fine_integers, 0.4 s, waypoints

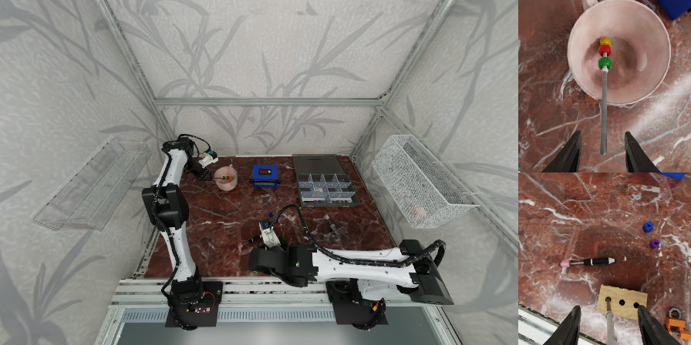R 140 29 149, 58 25 -77, 38 -93 -1, 49. L 474 321 132, 21 -30 -93, -69 -72 8, 39. Camera -45 55 798, 63 1 -77, 0 -100 -1
13962,2934,14871,-27817,-5353,-9887,4926,47392,32123,13185,26956,-10655,4610,3859

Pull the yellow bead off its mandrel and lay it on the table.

13192,2581,15824,-27791,-5312,-9906,5003,47339,32057,11699,26985,-10485,4273,3952
